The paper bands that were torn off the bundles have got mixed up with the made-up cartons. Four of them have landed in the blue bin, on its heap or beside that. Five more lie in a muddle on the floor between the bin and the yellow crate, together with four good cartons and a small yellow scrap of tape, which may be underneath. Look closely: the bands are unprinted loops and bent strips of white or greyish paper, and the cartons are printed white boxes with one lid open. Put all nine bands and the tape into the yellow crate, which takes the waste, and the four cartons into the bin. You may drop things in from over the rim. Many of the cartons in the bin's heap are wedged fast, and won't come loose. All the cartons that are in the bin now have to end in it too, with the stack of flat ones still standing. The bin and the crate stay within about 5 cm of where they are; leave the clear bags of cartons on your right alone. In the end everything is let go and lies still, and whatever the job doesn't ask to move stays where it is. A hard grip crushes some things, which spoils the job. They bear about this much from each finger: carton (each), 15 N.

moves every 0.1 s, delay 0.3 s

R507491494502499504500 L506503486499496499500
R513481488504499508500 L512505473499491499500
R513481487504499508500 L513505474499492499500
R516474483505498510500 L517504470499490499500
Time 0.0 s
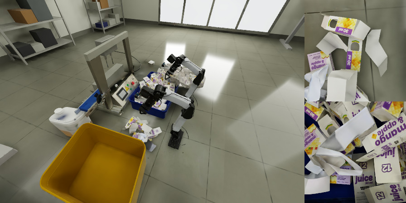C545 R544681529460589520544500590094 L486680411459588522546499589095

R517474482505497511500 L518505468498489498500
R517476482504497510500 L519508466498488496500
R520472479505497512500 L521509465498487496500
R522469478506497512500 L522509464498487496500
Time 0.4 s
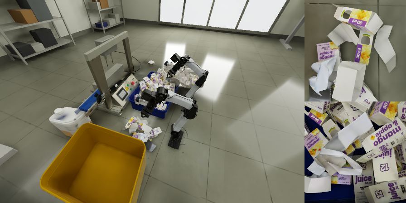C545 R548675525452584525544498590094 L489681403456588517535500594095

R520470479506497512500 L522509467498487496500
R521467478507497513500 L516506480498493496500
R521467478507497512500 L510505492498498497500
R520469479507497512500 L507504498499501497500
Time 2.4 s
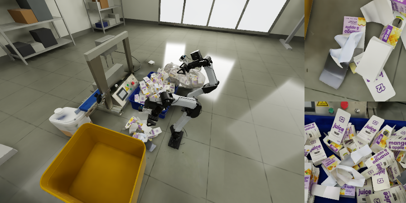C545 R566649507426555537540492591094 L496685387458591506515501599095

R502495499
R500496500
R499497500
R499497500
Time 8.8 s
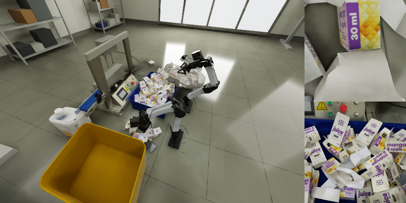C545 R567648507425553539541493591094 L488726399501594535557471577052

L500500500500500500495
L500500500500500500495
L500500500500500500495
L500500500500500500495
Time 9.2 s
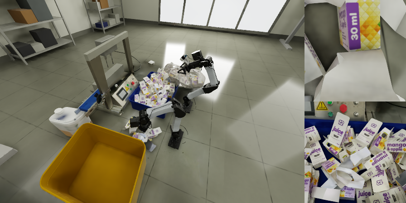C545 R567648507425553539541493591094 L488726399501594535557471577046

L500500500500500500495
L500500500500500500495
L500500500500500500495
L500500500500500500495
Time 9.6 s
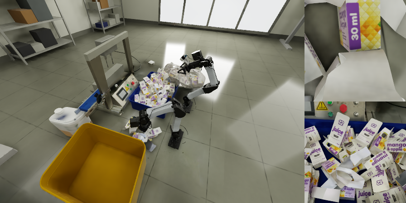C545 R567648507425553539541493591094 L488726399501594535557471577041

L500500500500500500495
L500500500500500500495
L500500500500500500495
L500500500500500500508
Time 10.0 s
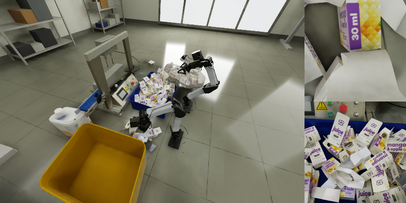C545 R567648507425553539541493591094 L488726399500594535557471577037

hold
hold
hold
hold
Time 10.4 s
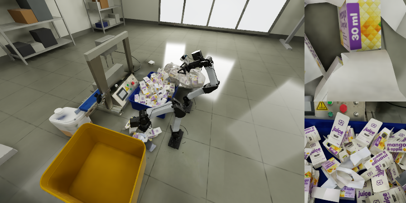C545 R567648507425553539541493591094 L488726399500594535557471577036

L500484497500499500500
L500468494500497500500
L500448490498494502500
L501437487496491504500
L505437485494486506500
L509441483491483507500
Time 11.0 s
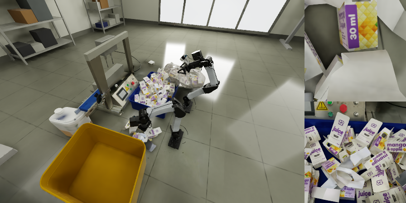C545 R567648507425553539541493591094 L487721399499594535557471577036

L509450482490481507500
L507456481490479509500
L503460480491478510500
L501461479491477512500
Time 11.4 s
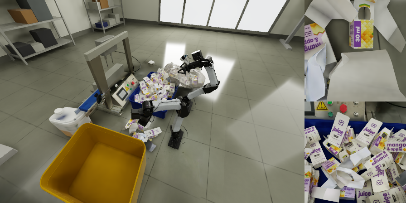C545 R567648507425553539541493591094 L486701396484594531550481585036

L498460479492477513500
L496459479493477515500
L495459479494477516500
L494458480495477518500
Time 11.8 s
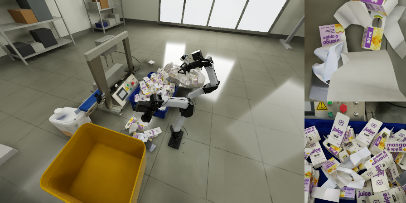C545 R567648507425553539541493591094 L488688392468592520534492594036

L492457480496477519500
L490455479497477521500
L489454479498477522500
L488454479499478523500
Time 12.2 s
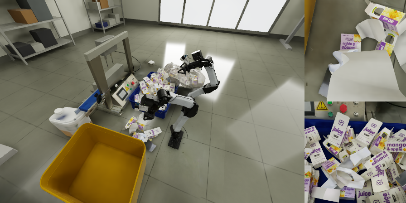C545 R567648507425553539541493591094 L489678389454588510518498598036

L488464483499483517500
L488475486498489512500
L488484489497493508500
L489489491497495506500
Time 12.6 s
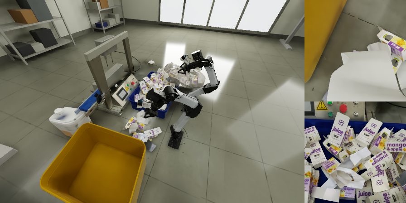C545 R567648507425553539541493591094 L489666385437578499496498600036

L490489491497496505500
L490490492497497505500
L491491493497497504500
L493493495498498503500
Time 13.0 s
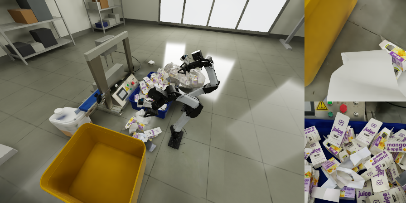C545 R567648507425553539541493591094 L488663384434575496491497600036

L496496497
L499498499
hold
hold
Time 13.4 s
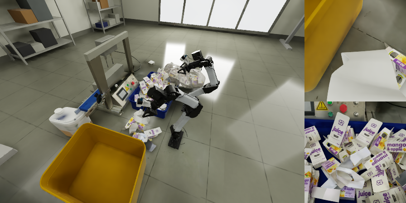C545 R567648507425553539541493591094 L486661382431572493489499599036

hold
L496498496500499500500
L483492483500495502500
L465485464499489503500
L449482440499483505500
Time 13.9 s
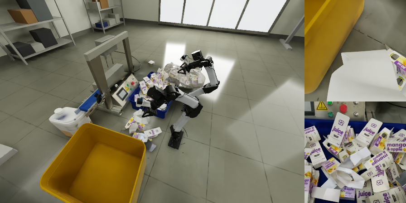C545 R567648507425553539541493591094 L486661382431572492488499599036

L441482419498479506500
L442488401498477507500
L452491394497477507500
L465495397496479507500
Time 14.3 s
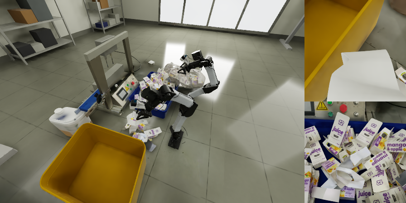C545 R567648507425553539541493591094 L474656369430569483475499597036

L477499413496484506500
L488501440497489504500
L495500469498495503500
L498497489
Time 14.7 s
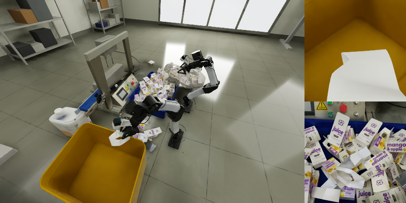C545 R567648507425553539541493591094 L457654335433564462451499587036

L499497497
L500498498
L500499499
hold
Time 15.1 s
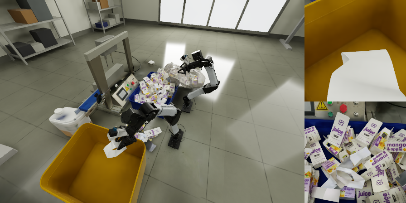C545 R567648507425553539541493591094 L455655324434562457444499583036

L500500499500500500522
L501500499500500500522
L500500500500500500512
L500500500
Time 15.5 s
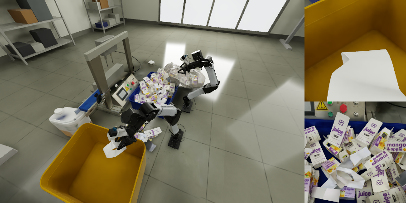C545 R567648507425553539541493591094 L454654324434561456444499583040

hold
hold
hold
hold
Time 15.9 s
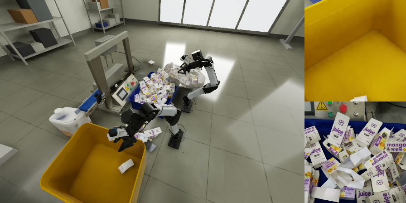C545 R567648507425553539541493591094 L455654323434561456444499583057

hold
hold
hold
L501502504500501499500
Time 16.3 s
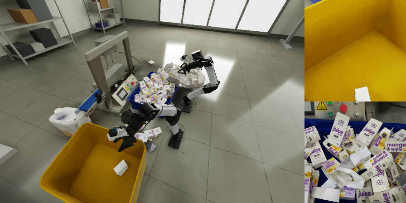C545 R567648507425553539541493591094 L455654323434561456444499583057

L503505513500504496500
L506510528500509492500
L513514545499514488500
L522520562498520484500
L531525572497524481500
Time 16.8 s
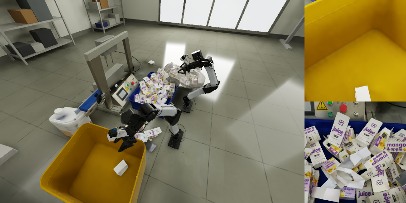C545 R567648507425553539541493591094 L455656324435562457445500583057

L539531575496527478500
L545537575495530477500
L550544572495531475500
L555547566495531475500
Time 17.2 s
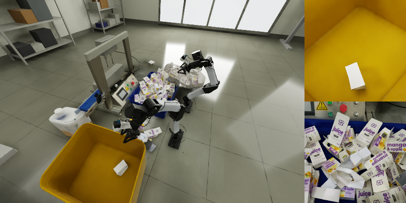C545 R567648507425553539541493591094 L461661341437570467462508592057

L557545559495530477500
L556544550496528478500
L551539540496525481500
L543533530497521484500
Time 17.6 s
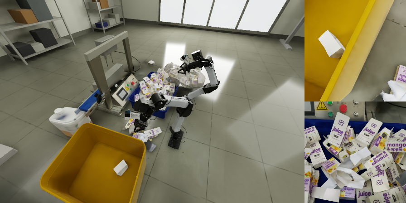C545 R567648507425553539541493591094 L476673364445581482494518598057

L532525520498515487500
L520516512499509491500
L512510507500506493500
L510509505501504494500
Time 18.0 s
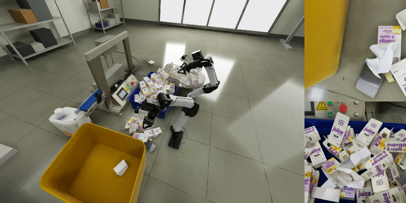C545 R567648507425553539541493591094 L490683375454588490520521596057

L509508505501503494500
L509508505501502494500
L509508506501502494500
L508507504501502495500
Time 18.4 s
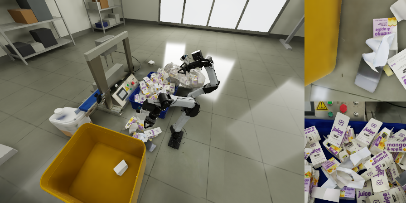C545 R567648507425553539541493591094 L491684377455589491525522594057

L506506503501501496500
L503503501
hold
hold
